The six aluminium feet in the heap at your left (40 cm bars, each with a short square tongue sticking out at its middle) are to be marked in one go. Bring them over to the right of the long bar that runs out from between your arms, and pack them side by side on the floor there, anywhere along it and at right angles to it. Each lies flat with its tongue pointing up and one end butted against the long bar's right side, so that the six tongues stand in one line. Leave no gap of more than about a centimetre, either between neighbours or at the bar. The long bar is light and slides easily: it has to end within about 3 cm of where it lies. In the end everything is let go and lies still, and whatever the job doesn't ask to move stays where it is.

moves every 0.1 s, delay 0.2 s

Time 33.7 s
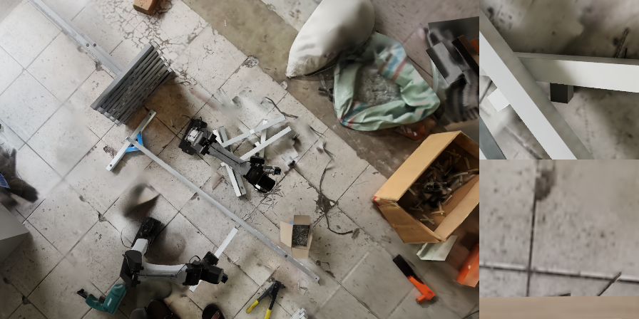C587 R462823135521597486440502420017 L522814265514594531494532405051

R507516492 L512520539477464506500
R506515493 L514520536477465504500
R505514494 L510518526481472503500
R505513494 L506518518485478503500
R504511495 L498518506490487505500
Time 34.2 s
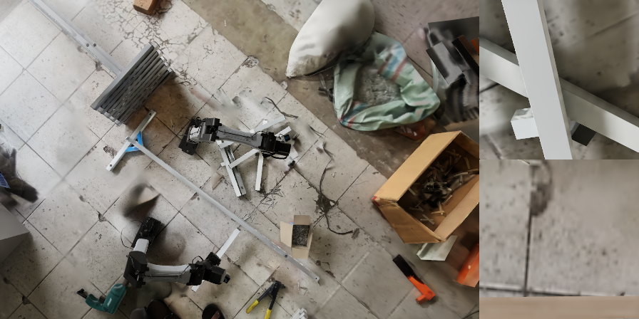C587 R464827134521597486440502420017 L532817284507600506541502409051

R502510496 L492518499494494508500
R502508496 L487518498497498509500
R501508497 L485518499499500510500
R501507497 L485518501500500510500
R501504497 L484518501501501510500
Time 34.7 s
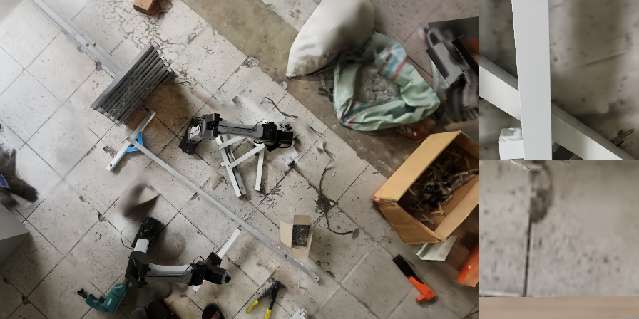C587 R465829133521597486440501420017 L535817285511599497551492414051

R501500497 L485517502501501510500
R501499498 L488513501501501508500
R501498499 L492506501501501505500
R501498500 L495501501
L498499501
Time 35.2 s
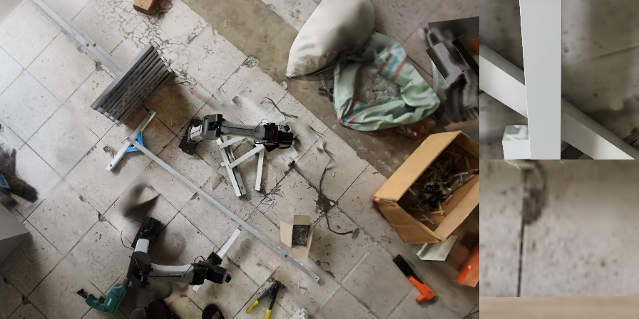C587 R465830132519597485439500420017 L532821285503600498552496414051

hold
hold
hold
hold
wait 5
R501504502 L505505504
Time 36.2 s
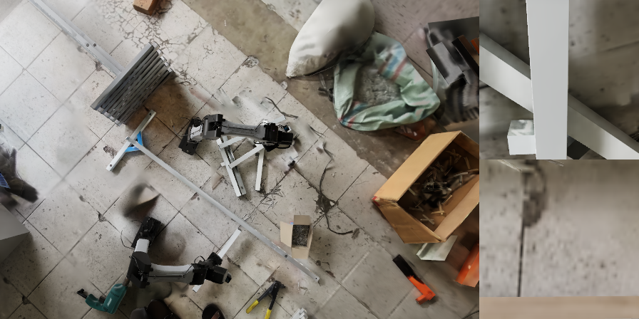C587 R465830132520597485439500420017 L531821286502600498551497414051

R503508503 L509510507501499500500
R504514505 L516519511501500501500
R505519506 L522527516502499502500
R505523508 L526529518
R503524509 L525528518502500499500
R499523507 L522526514
R497522505 L520525510501500497500
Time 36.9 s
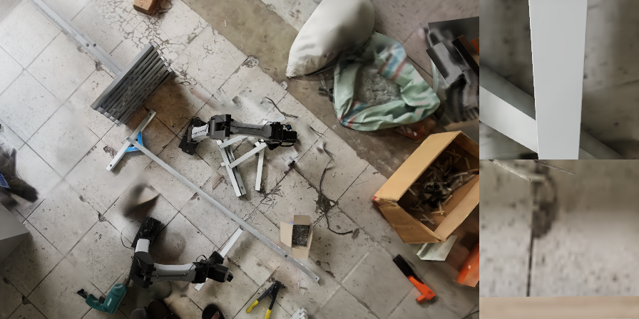C587 R468834133521597485440500420017 L536833290496600499551502414051

R496520504 L518524508501500496500
R496519503 L516523507501500496500
R496517504 L513520506501500497500
R496515504 L509518506
R496513504 L505514506
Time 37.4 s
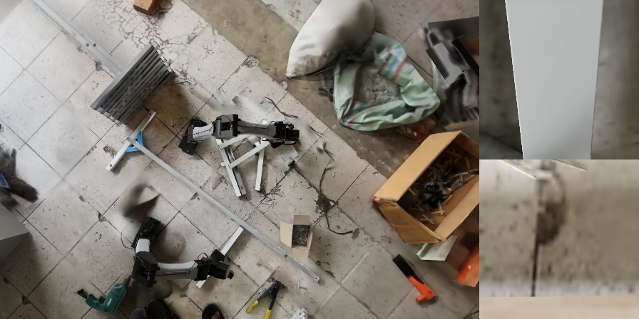C587 R468838134521596485439501420017 L541840292498600500551501414051

R495511504 L503509505
R494511504 L502506505
R493511504 L502506504
R493511504 L501506504
R494509504 L501505504
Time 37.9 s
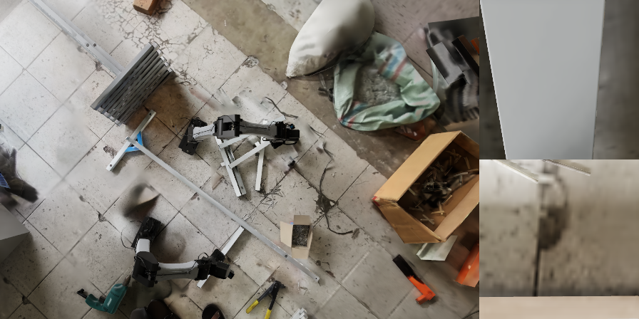C587 R469838134522596484439501420017 L542842292499600500550501414051

R497506502 L501505504
R499502501 L500504502
R498502500 L500503501
R498502500
R498502500
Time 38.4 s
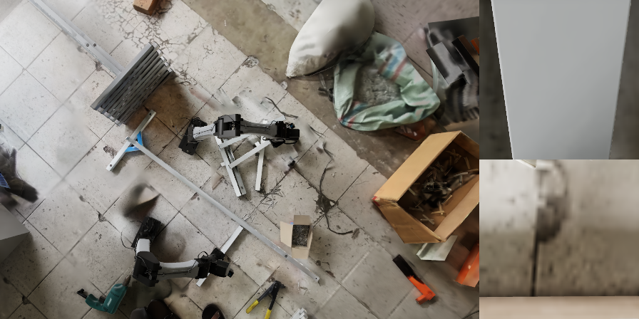C587 R468840134521597484439500421017 L542844293499600501551501414051

R498502500
R498502500
R498502500
R498502500
R498502501
R498502501
R498502500
R498502500
R498502500
R498502501
R498502500
R498502500
R498501501500500501514 L500499500500500500460
R498499500500500501513 L500499500500500500460
R498498500500500501512 L500499500500500500467
R501493500 L500499499500500500476
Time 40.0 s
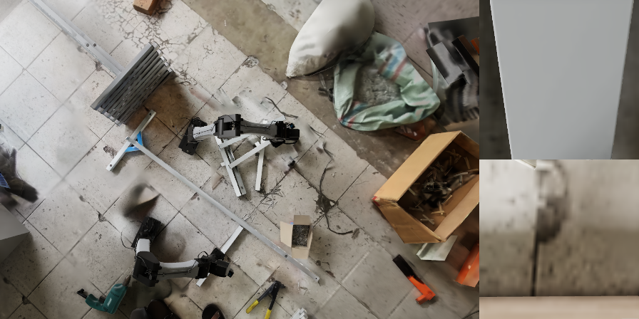C587 R467841135519597484439499421029 L542844293499600501551501414024

R501493500 L500499499500500500476
R502492500 L500499499500500500476
R502489500500500499531
R503486500500500499531
R503477501501500498516 L499489499
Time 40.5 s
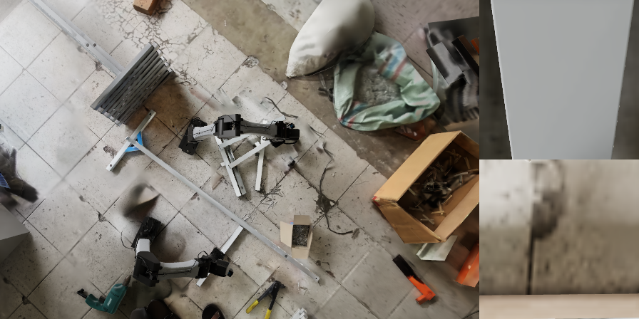C587 R467841134519597483439498421043 L542844293499600501551501414024

R505467502 L499478500
R506452505500498496500 L498463500
R509439508498497494500 L498449500
R508431524493493490500 L494446496500498500490
R505427539487489487500 L488447493499497500490
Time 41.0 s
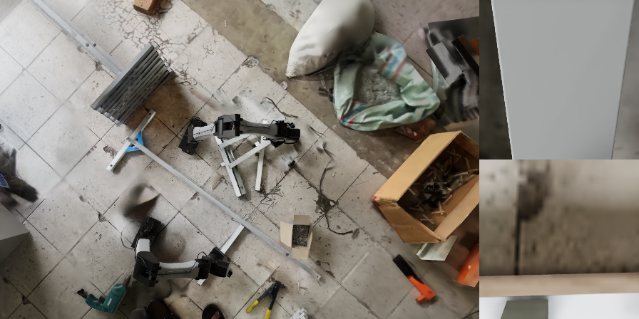C587 R465837135514598485439496421059 L542839293498600501551502414024

R500431556481484484500 L473451481499492504490
R496438563478482482500 L462453469498487507490
R493445564476483481500 L450455453497481510490
R497446562476484477500 L441458444495476512490
R500443561477484473500 L434460440493471515490
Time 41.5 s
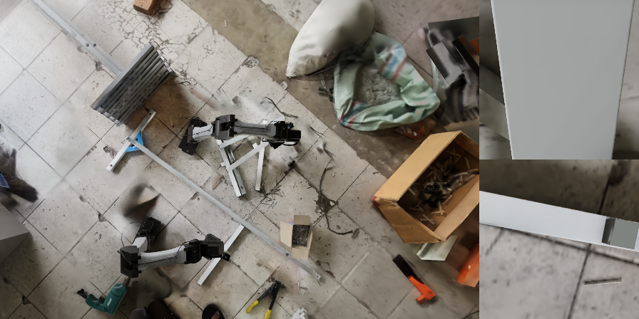C587 R463819160530591472462485409059 L534827287491600501557507418024

R501441561478485470500 L429463439492468517490
R502438562480485468500 L430464438491467517490
R503436563482485466500 L429465437490466517490
R502436564485485465500 L429464438488466517490
R502435565487485464500 L430463438487466518490
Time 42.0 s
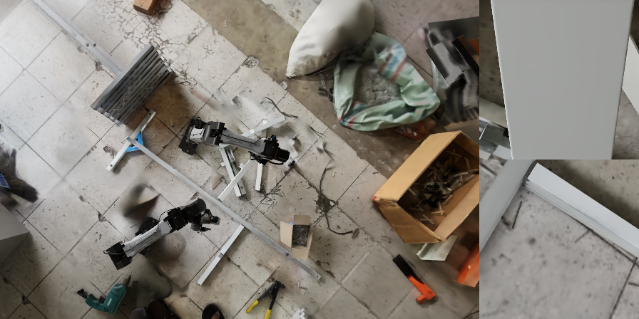C587 R459808191561570463486464408059 L510817263475596490577513437024

R502436563489485465500 L433464440486467517490
R502440561491486467500 L437465440486468517490
R503449548493490472500 L449470449487472514490
R504456537496493477500 L462473457488475511490
R505464519500498483500 L480480471490482507490
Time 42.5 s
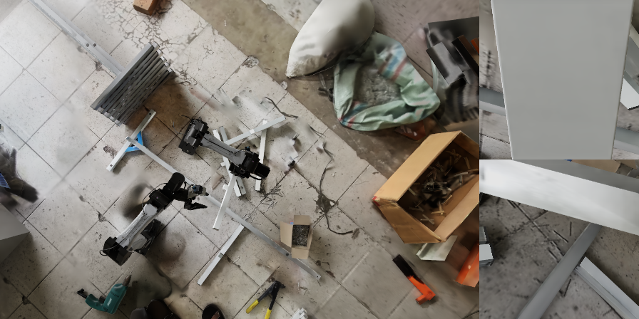C587 R457794218588540475497451413059 L485808242465589471590523462024

R505469508503500488500 L491484482492487505490
R504473503504502491500 L497487489494492503490
R503477501504502493500 L496488492494495502490
R502479501504502493500 L495489494495497502490
R502479501505501494500 L495489494495497502490
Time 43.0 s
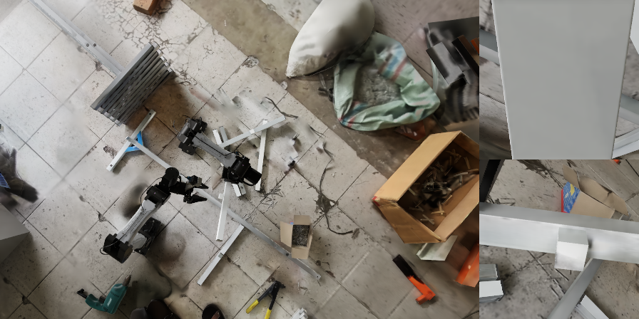C587 R458790222592530476496447415059 L481805236466586463593526473024

R501481501505501495500 L495490496495498501490
R500484501504501496500 L496492497496499501490
R500486501504500497500 L497495498
R500487501504500497500 L499499499
R500490500503500498500
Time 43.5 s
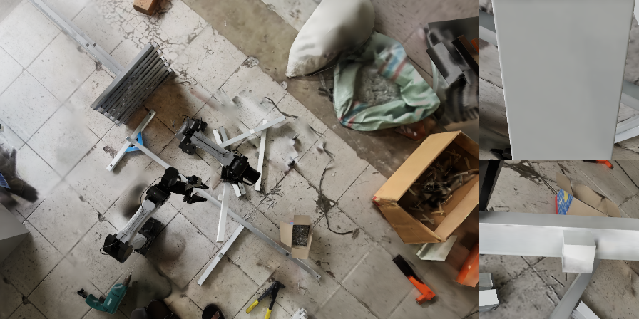C587 R459788222593527475492448415059 L479802235465584457593525474024

R500492500
R500496500
hold
R499502500
R499502500
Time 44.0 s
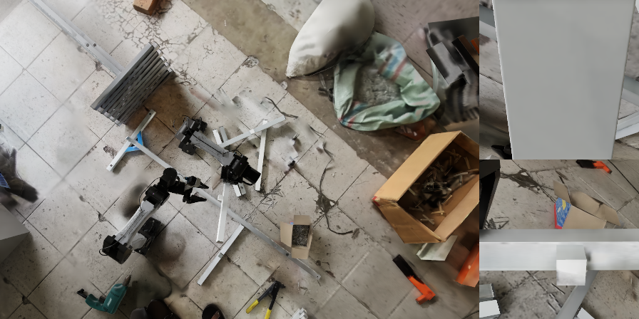C587 R459785222594526476491451413059 L479802234465583457593526474024

R499502500
R500502499
R500502499
R500502499
R500502499
R500502499
R500502499
R500502499
R500502499
R500502499
R500502499
R508501496
R516501493
R525502492
R533504492501499501500
R534508496501497502500
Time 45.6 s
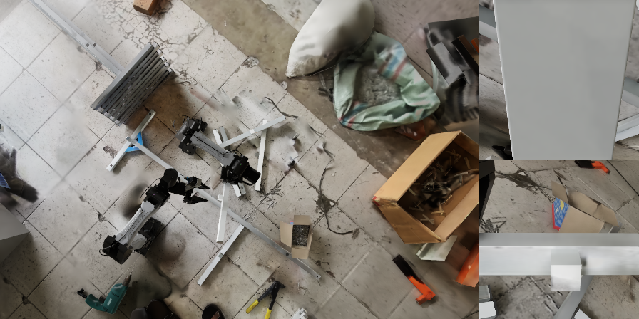C587 R462784220593525474490451414059 L479802235464583458593527474024

R535512500500496502500
R530515506500495502500
R526514509500495501500
R517509511501496500500
R512505511501496500500
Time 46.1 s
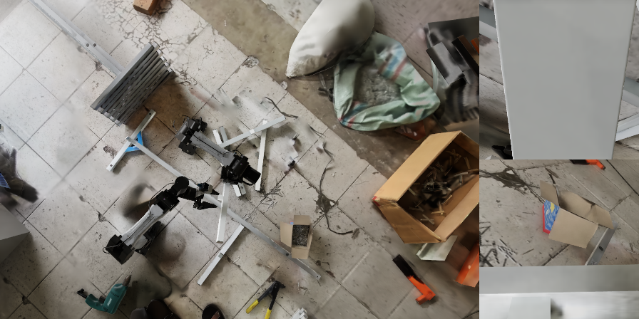C587 R472787215593527474490450414059 L479802235465583457593526474025

R509504510501497500500
R508505509
R508505508
R508505508
R506504507
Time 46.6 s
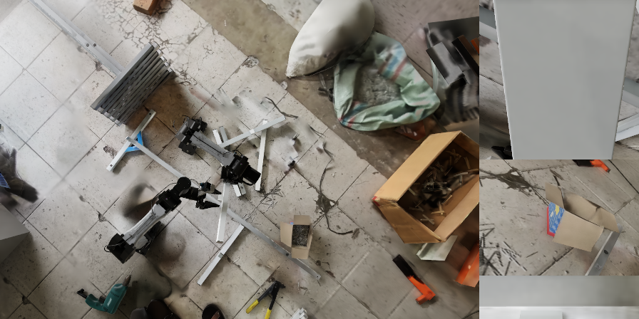C587 R473787216593527475491450414059 L479802235465583458593526474025

R504502504
R502499502
R501498501
hold
hold
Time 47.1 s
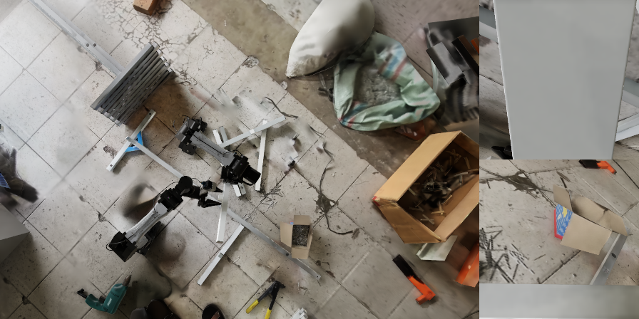C587 R475788218593527477493451413059 L479802235465583458593526474025

hold
hold
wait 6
R499501499500500500460
R499501499500500500460
R499501499500500500460
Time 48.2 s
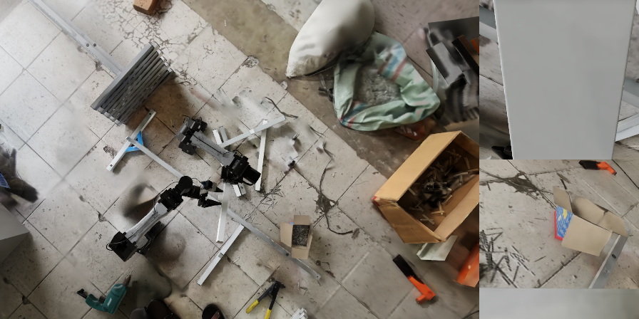C587 R475788218593527477492451413031 L479802235465583458593526474025

R499501499500500500479
R499501499500500500483
R499501499500500500483
R499501499500500500483
hold
L500500500500500500528
L500500500500500500528
L500500500500500500524
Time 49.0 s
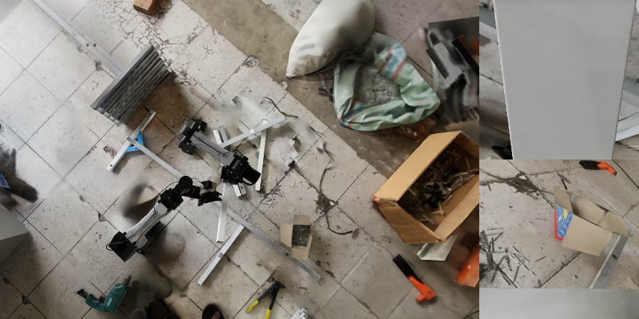C587 R475788218593527477493451413017 L479802235465583458593526474027

R500498500
R498500493 L503494504500500498500
R495504487 L507488509499500497500
R490505469 L514484515498502495500
R487498455 L517483521498504494500
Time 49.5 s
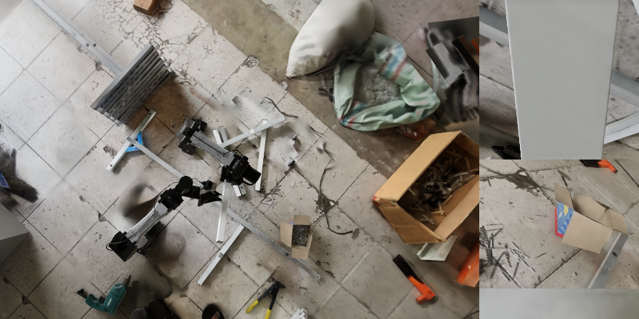C587 R474792216593528476493449414017 L480801235466583457593525474051

R486488445504502498490 L522489526500508492500
R486483443506502499490 L525497530502511491500
R489489453507505504490 L529508534505514489500
R488501459507507511490 L531515537507516488500
R488514466508511518490 L531519541509519487511
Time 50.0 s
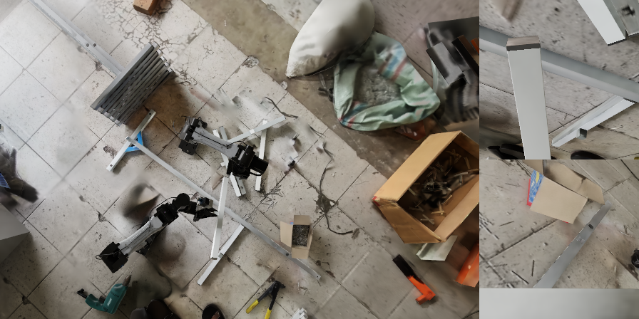C587 R468792194591531471490451414017 L492796244473586456594513469051

R487520467510514523490 L531521543510520487511
R485520463514518526490 L529521546511521488506
R482527459517521530490 L528521549512521489500
R477537454519524534490 L525520552512522490500
R473542453522525537490 L522520553512523492500
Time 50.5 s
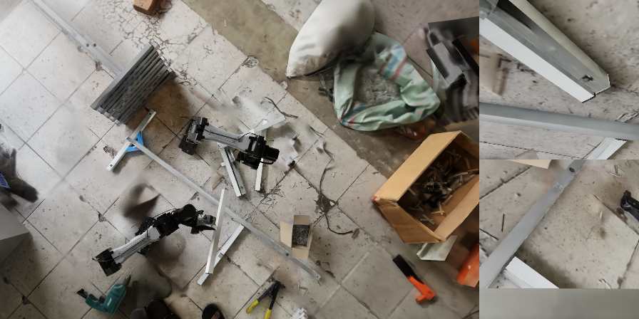C587 R466797177571558461481462410017 L506804262479593470587503450062

R470541454525525536490 L519519555512523493500
R468538456528525535490 L517519556512524494500
R468535460531525532490 L517519556511524494500
R469534463533524530490 L519519555511525493500
R472534469533522526490 L524520553509525491500
